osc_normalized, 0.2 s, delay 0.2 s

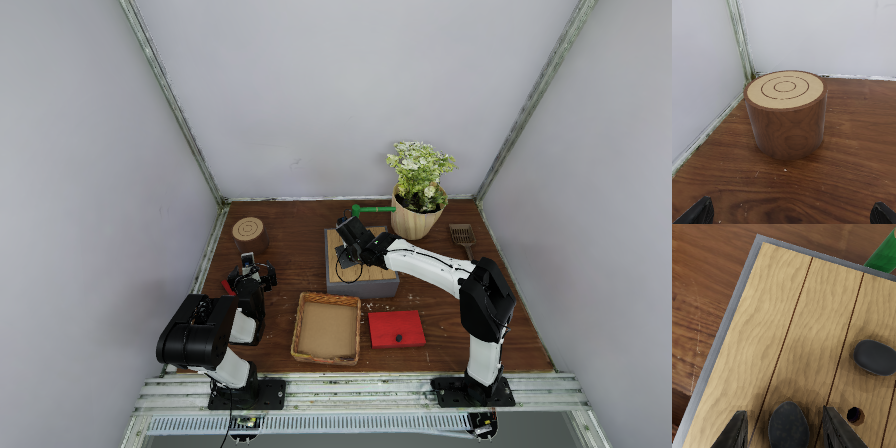R 374 27 140, 54 23 -81, 38 -93 -1, 49. L 349 339 108, 94 26 -21, 24 -97 -9, 94. Camera -121 62 873, 65 0 -76, -1 -100 -1

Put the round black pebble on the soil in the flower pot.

[0.002, -0.001, 0.000, 0.000, 0.000, 0.000, -0.06, 0.000, 0.000, 0.000, 0.000, 0.000, 0.000, -1.00]
